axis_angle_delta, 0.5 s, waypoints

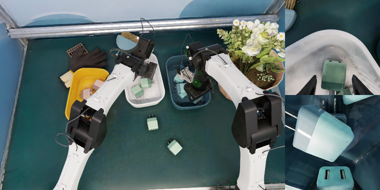R 376 -194 63, -17 0 -99, 53 -85 -9, 41. L 527 -1 46, 44 -20 -87, -40 -91 0, 57. Camera 73 20 847, 38 0 -92, -5 -100 -2

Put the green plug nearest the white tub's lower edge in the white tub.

right position: 0.6 0.2 -4.5; rotation: 0.75 -0.45 -0.48 1.3; gripper: 2.9
left position: -3.6 0.5 7.3; rotation: -0.42 -0.45 0.78 6.7; gripper: 6.3
